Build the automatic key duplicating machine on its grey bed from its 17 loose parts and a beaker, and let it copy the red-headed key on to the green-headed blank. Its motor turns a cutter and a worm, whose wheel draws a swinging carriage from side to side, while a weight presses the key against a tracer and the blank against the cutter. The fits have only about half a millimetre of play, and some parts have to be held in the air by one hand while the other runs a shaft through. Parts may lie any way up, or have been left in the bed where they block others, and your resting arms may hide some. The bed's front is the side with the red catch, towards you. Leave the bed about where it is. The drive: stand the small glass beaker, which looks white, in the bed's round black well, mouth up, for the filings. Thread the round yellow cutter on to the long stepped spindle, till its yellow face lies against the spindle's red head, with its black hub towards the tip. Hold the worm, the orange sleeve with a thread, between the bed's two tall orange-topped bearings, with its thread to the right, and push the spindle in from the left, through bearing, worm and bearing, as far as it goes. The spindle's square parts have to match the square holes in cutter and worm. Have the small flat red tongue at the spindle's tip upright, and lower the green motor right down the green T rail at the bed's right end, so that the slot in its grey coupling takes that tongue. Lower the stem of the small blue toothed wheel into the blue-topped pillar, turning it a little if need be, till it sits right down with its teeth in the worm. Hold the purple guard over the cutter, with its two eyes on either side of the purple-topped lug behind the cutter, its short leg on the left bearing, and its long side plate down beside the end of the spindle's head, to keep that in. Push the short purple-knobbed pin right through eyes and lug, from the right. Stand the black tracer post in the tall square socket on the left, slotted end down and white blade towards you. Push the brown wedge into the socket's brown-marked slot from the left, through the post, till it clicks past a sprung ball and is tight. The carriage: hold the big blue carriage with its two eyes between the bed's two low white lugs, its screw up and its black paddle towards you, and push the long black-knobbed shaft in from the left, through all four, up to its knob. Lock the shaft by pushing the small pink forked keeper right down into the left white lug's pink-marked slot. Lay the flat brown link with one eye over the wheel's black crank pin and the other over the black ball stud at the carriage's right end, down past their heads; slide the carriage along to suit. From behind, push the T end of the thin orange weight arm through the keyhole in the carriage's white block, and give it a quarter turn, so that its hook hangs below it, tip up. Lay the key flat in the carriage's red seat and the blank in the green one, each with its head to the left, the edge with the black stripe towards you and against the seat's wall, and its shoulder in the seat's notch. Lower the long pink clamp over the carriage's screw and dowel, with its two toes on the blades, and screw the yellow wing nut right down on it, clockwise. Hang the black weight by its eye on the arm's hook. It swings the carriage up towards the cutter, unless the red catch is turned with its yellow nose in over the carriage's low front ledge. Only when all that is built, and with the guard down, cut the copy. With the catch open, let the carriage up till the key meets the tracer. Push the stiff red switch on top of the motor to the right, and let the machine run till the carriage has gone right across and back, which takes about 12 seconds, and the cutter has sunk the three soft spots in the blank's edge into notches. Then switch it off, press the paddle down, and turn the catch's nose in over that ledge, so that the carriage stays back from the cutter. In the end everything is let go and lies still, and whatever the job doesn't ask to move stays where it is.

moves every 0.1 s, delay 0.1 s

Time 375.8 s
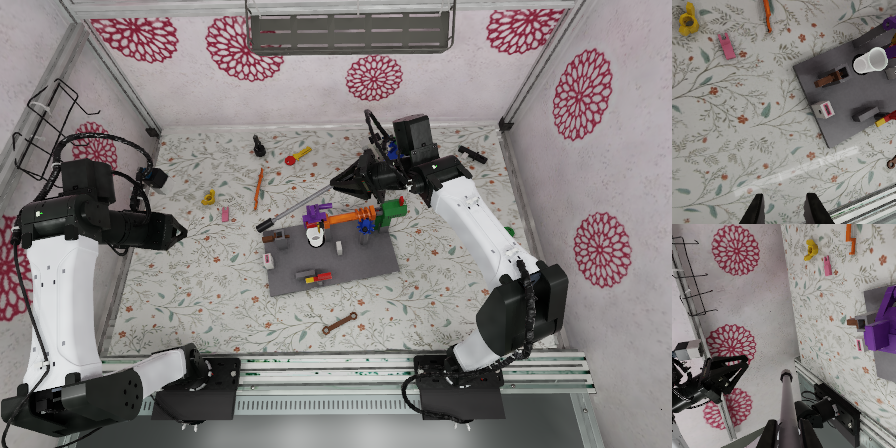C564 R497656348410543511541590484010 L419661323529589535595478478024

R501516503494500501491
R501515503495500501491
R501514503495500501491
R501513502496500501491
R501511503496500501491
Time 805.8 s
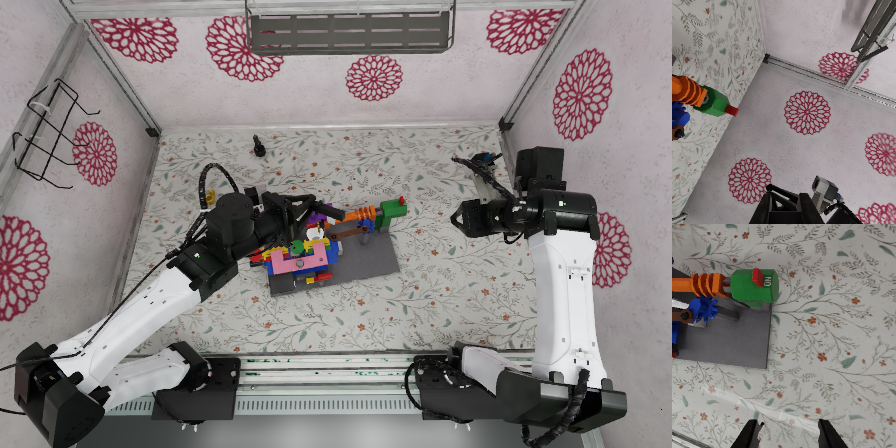C564 R561659331470584544594518529030 L487653337571529564501408540015

R470488533529501505500
R468486531529501507500
R467484529530501509500
R466481524530501512500
R465477520530500514500
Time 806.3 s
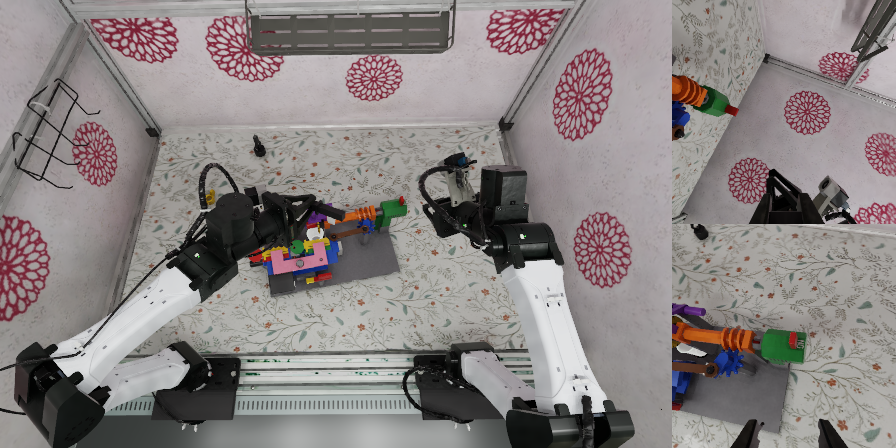C564 R547660339463567564592515537030 L487653337571529564501408540016

R465474515529499516500
R465472511529498517500
R466472505528498519500
R467471500528497520500
R469468494527496522500
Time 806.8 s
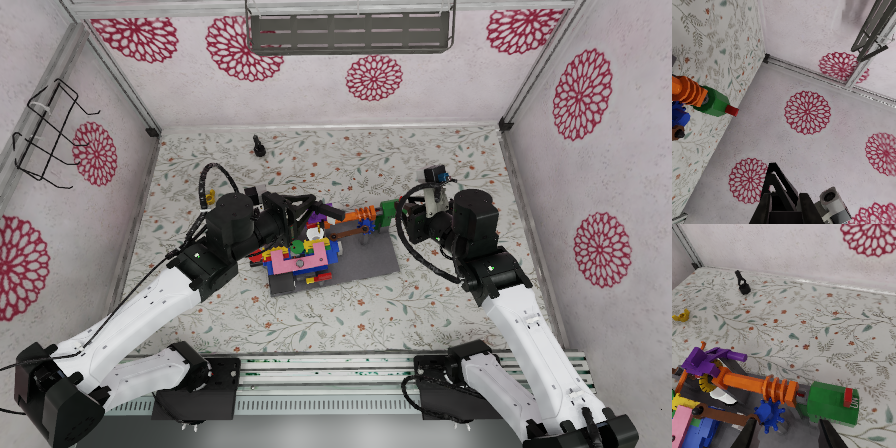C564 R532660340449541576586519547030 L487653337571529564501408540015

R471466489526496523500
R474465483525495525500
R477466479525494525500
R481467474523493526500
R484467471523493527500
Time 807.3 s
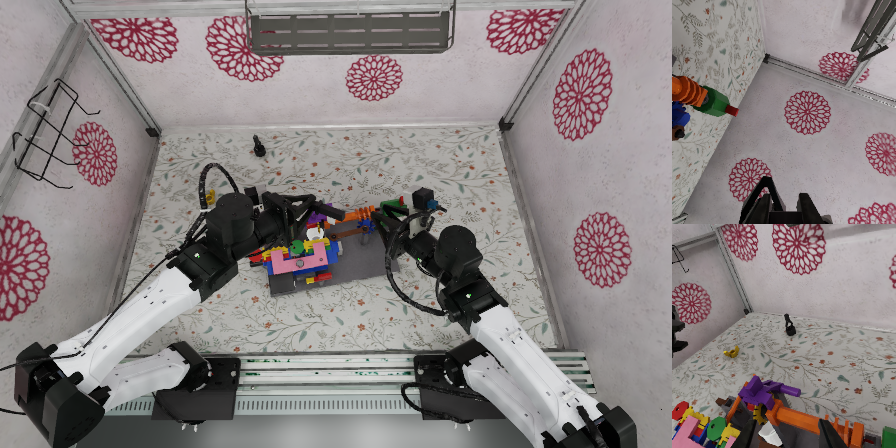C564 R520658333435512575575527561030 L487653337571529564501408540015

R487469468521492527500
R490471466519493526500
R494475471515494522500
R497480476512495519500
R501476482512497519500
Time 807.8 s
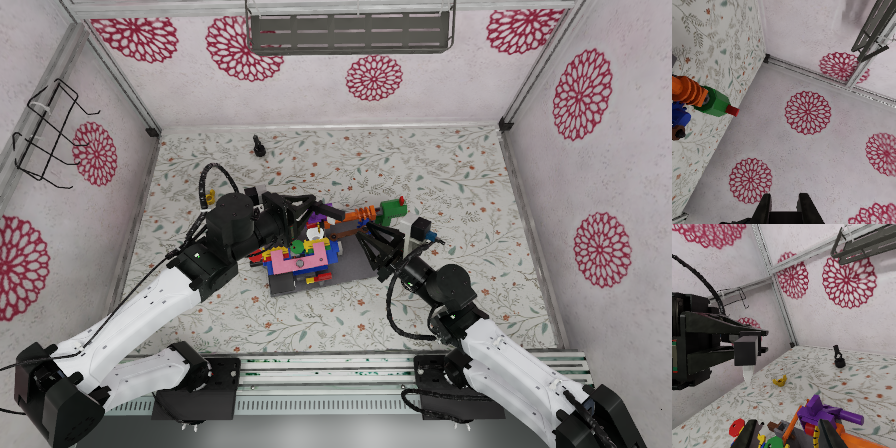C564 R512656322426486566559532574030 L487653337571529564501408540015

R502471483513498520500
R496477491510499515500
R493484497506500511500
R493492503503501507500
R494491504502501506500
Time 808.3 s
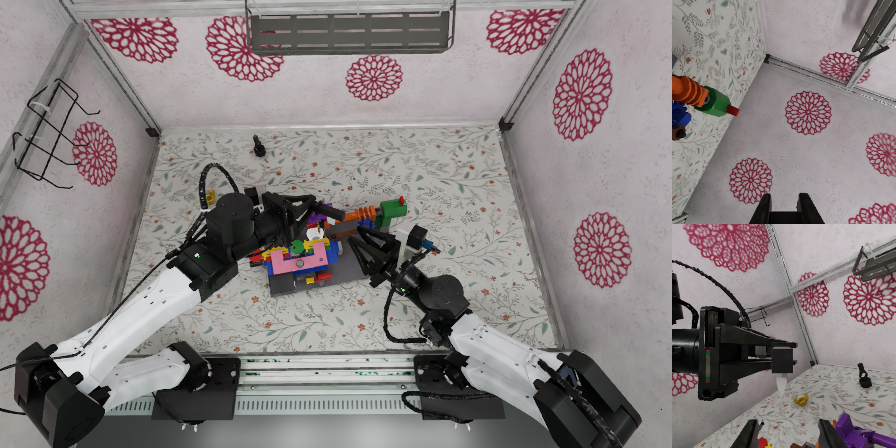C564 R507655320425475561552534578030 L487653337571529564501408540015

R495487504503501506500
R498482501504501506500
R498481501505501506500
R498480502505501506500
R497481503504501506500
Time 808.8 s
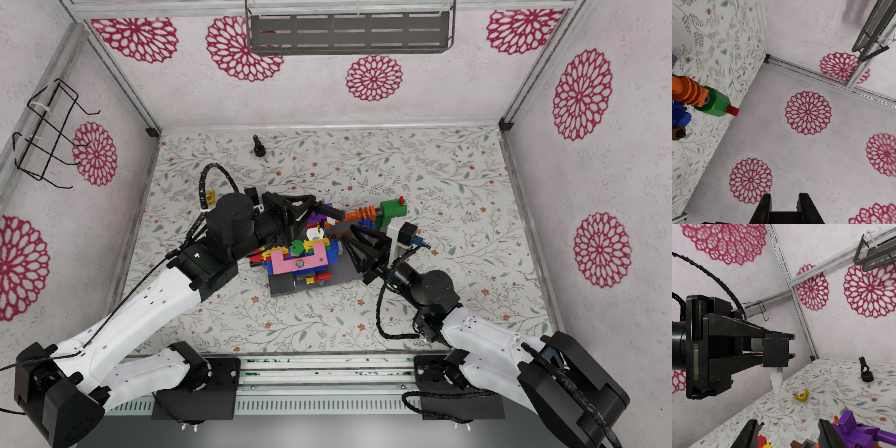C564 R504657322424476561552535578030 L487653337571529564501408540015

R497482503504501506500
R497481502504501506500
R498483502504501505500
R500483500504501505500
R502484499504501505500
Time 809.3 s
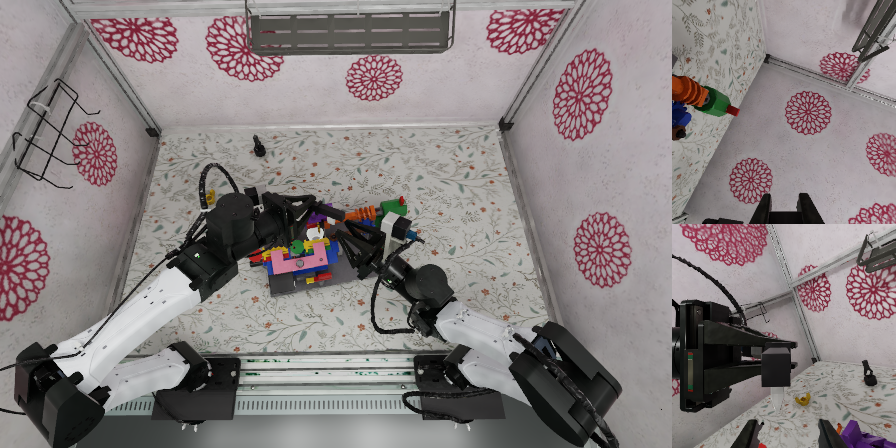C564 R502656324424476561551535578030 L487653337571529564501408540015

R503486498503501505500
R503487498503501505500
R503487498503502505500
R503487498503501505500
R502489499503501504500
R502492500502501503500
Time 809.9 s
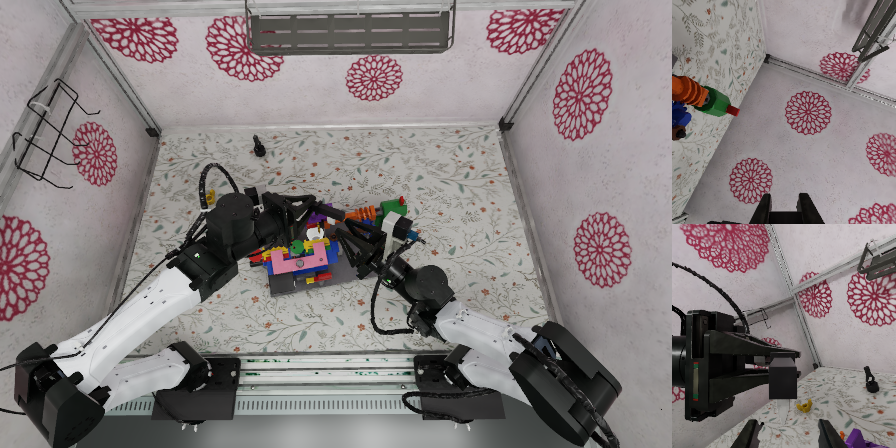C564 R502654323425473561551535578030 L487653337571529564501408540015

R501496500
hold
hold
R499503500
R499503500
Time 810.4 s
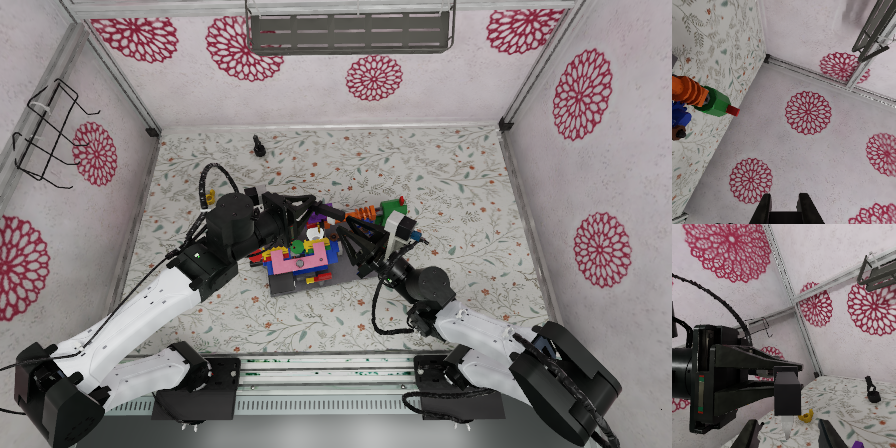C564 R502651323427470561551535579030 L487653337571529564501408540015

R499503500
R499503500
R500503500
R500502500
R500502500
R500502500
R493500506500499499500
R488498510500498498500
R488496510501497499500
R489493508
R489494506
R492494504
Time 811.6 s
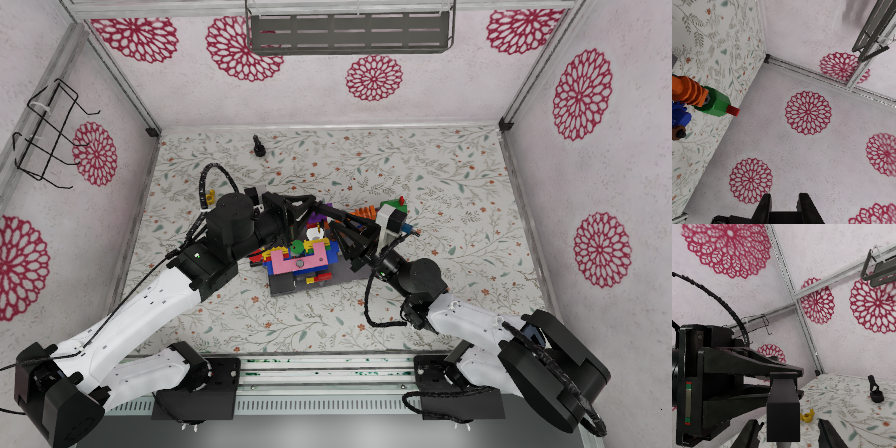C564 R498651327426471560550535579030 L487653337571529564501408540015

R493493504
R494494504
R493495505
R493496505
R492496504
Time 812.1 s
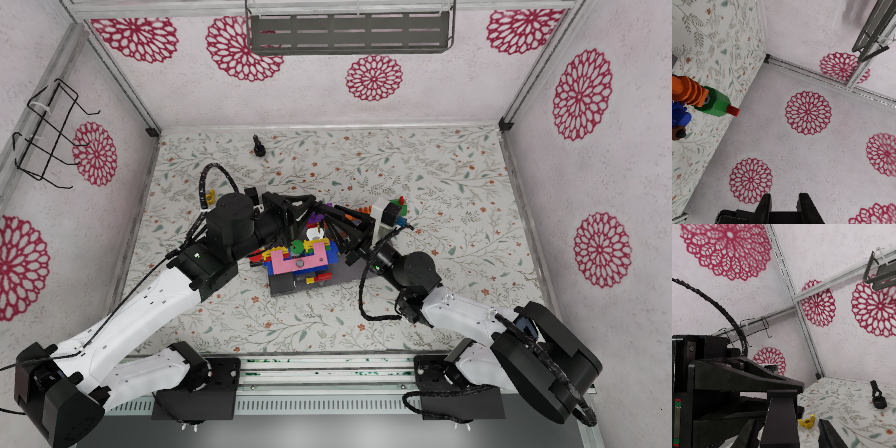C564 R496650329426471560550535579030 L487653337571529564501408540015

R492495504
R494496502
R496498501
R497501500
R497501500
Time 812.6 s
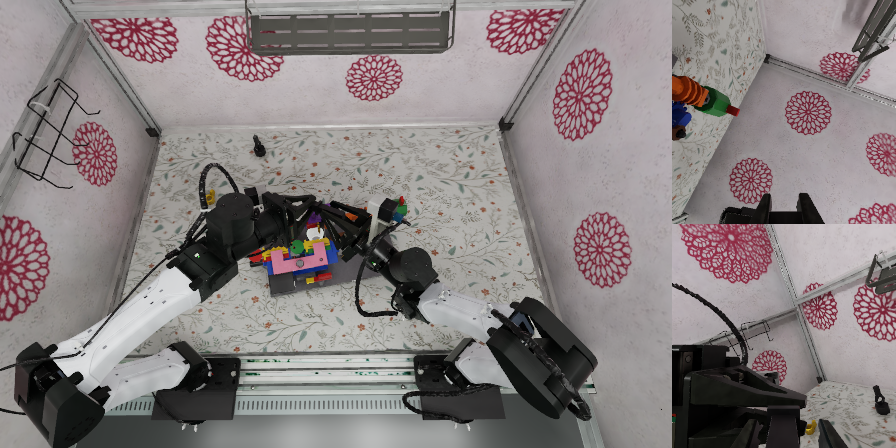C564 R494648331426470560550535579030 L487653337571529564501408540015

R497501500
R497500499
R498501499
R498501499
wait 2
R500500500500500500470
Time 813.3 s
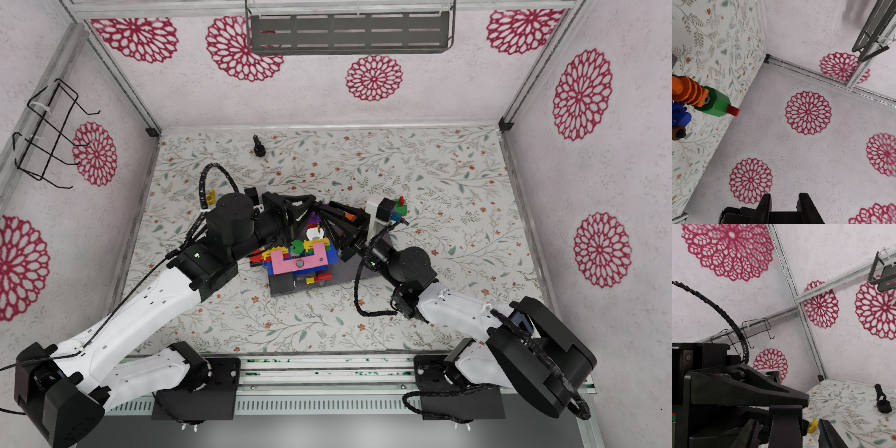C564 R494649330425470559549535580030 L487653337571529564501408540015

R500500500500500500470
R501500500500501500487
R501500501500501500487
R501500501500501500487
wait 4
L500499500500500500516
L500499500500500500516
L500499500500500500514
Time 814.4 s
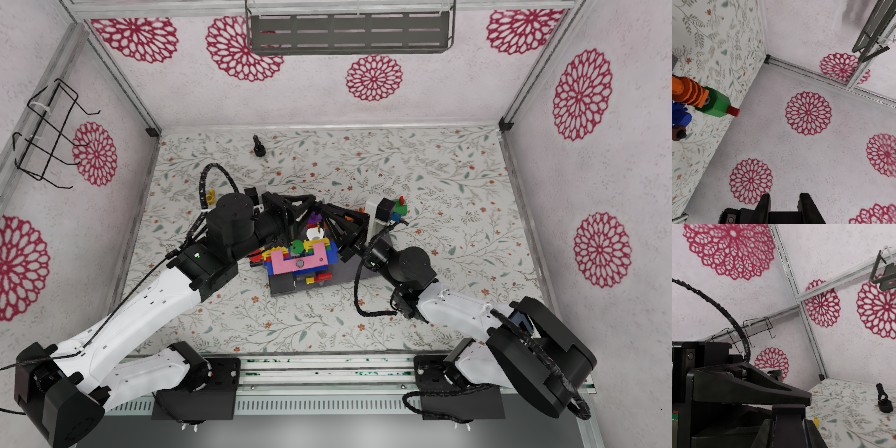C564 R493649330425471559549535580014 L487653337571529564501408540023

hold
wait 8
L493500494499501501500
L485500487498501501500
L477498478497502502500
L473499471497502503500
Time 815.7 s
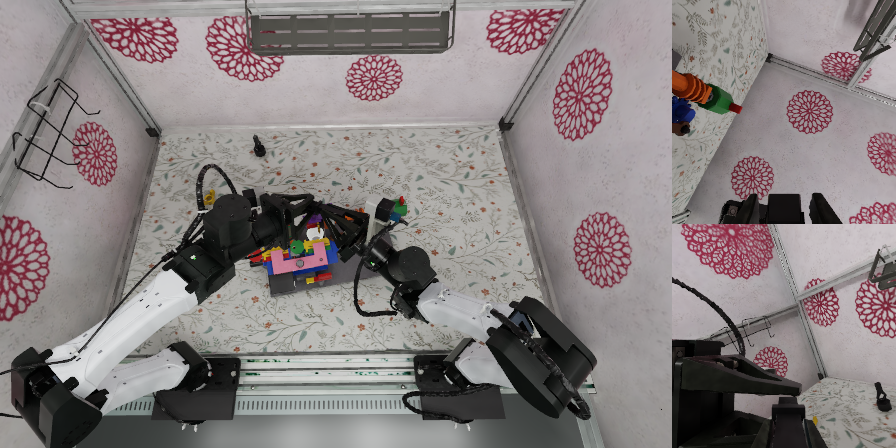C564 R493649330425471559549535580014 L486652335571529564502409540030

L468502471497503505500
L466506472497504508500
L469509478497504509500
L472512482499505513500
L473513486501507517500
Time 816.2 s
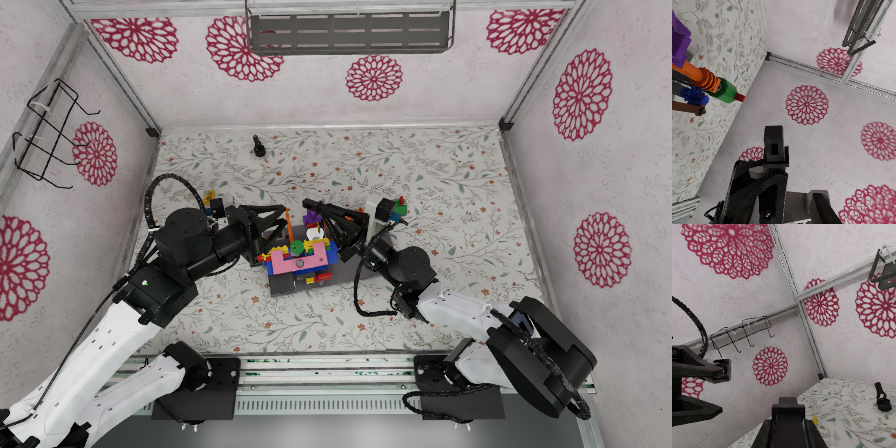C564 R493649330425471559549535580014 L473646325571530564505408538030

L475515493504509521500
L477513496506511523500
R495506507496501497490 L481519499506513524500
R489514514491502495490 L484525501505515525500
R484520521487502492490 L485530503504517525500
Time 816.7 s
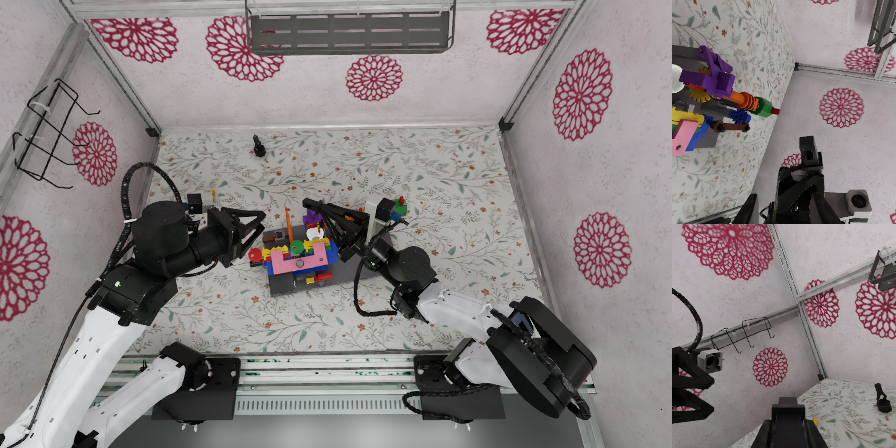C564 R493649331425471559550535580014 L462650325566544561530410532030

R481528524484502490490 L485530503503518524500
R476532529480503488490 L486527502503519521500
R471531532478503487490 L488524501503519519500
R471528530479503487490 L491521499503518515500
R472530531478504486490 L490521500503519514500
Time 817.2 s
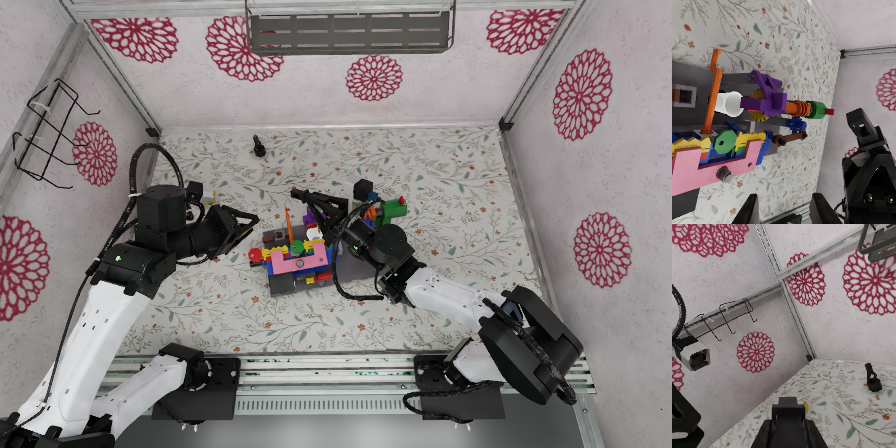C564 R484652340425487565556540573014 L456660328561560552558421521030

R472535530476505484490 L487523501502521514500
R478533523479504486490 L490518500501518511500
R480535520478505484490 L490520499502520510500
R481537519476506483490 L488522497502523510500
R480535520475507481490 L484525500503526509496
